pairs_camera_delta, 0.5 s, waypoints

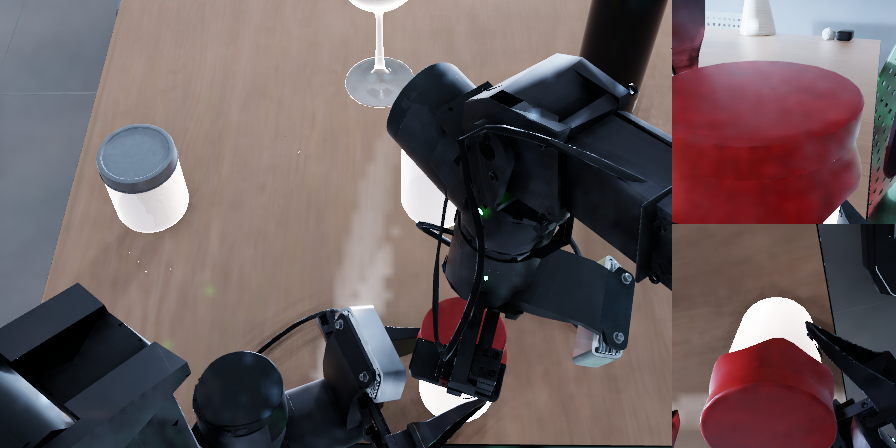R 96 78 676, -4 55 83, -31 79 -53, 86. L 94 119 727, 93 -31 20, 37 75 -55, 63. Camera 705, -5 -58 -81

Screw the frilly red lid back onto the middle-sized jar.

R: position x=+2 y=-24 z=-40 rotation rx=-1.9 ry=+2.6 rz=-4.1 grip=+1 | L: position x=-31 y=-44 z=+16 rotation rx=-1.7 ry=-7.6 rz=-9.7 grip=-40
